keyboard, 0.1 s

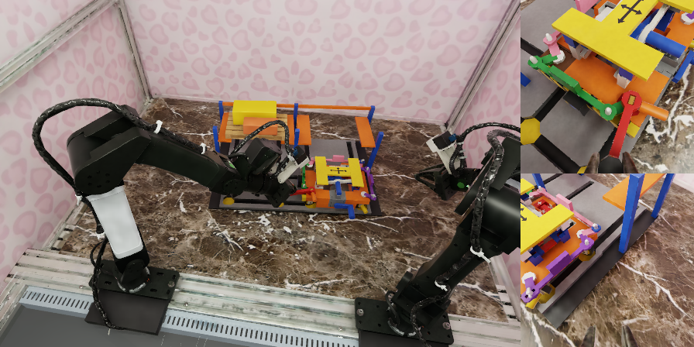R 417 607 551, -50 58 65, 79 0 61, 19. L 84 651 544, 66 65 39, 51 0 -86, 17. Camera 746, 0 74 67, 100 0 0

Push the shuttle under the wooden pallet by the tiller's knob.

L> w2 x5
